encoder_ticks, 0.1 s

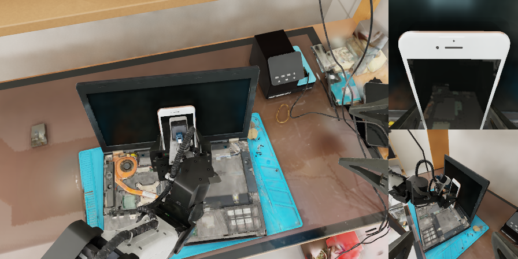R joints -12 62 53 -31 -65 -36, 285 -215 294, 50 82 -27, 85 -53 -2, 93. L joints -44 118 54 44 -39 -14, 430 42 99, 96 -5 -27, -5 -100 1, 77. Camera 86 70 768, 47 -8 -88, -18 -98 0
1906,2757,2654,1693,1303,1636,93,1549,3387,2657,2546,1605,1894,77

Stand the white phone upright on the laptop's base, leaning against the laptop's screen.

1906,2757,2654,1693,1303,1636,94,1549,3387,2657,2546,1605,1894,42
